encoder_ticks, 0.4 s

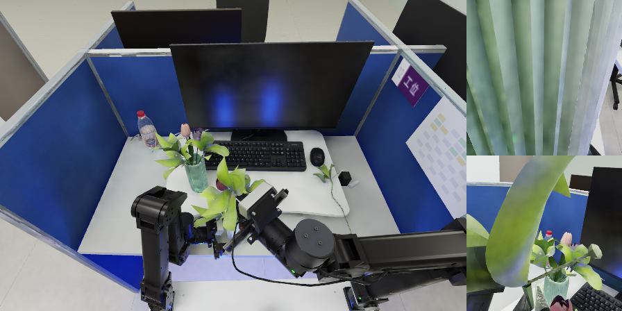R joints 91 73 70 11 49 -11, 138 76 426, 74 67 4, 67 -74 7, 3. L joints -16 116 10 89 62 18, 205 74 54, 15 -98 -14, -99 -15 1, 72. Camera -114 72 854, 64 0 -77, -2 -100 -2
3087,2883,2841,2171,2605,1921,3,1865,3372,2156,3060,2751,2248,72

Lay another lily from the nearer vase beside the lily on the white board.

3026,2812,2827,1978,2582,2064,0,1865,3372,2156,3060,2751,2248,65
